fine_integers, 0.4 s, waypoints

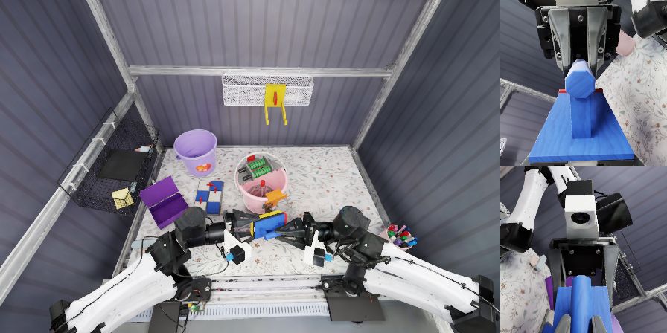R 82 -21 319, -3 100 2, 54 0 84, 16. L 112 49 301, 20 -97 -14, -52 1 -85, 56. Camera -141 71 878, 64 -2 -76, -2 -100 1
8173,-2101,31935,-5146,-18767,-18982,1571,11167,4871,30120,7982,-20723,19081,5584

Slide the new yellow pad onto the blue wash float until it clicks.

8279,-2239,32421,-4878,-18852,-19220,0,11339,5003,30622,7839,-20816,19347,2110
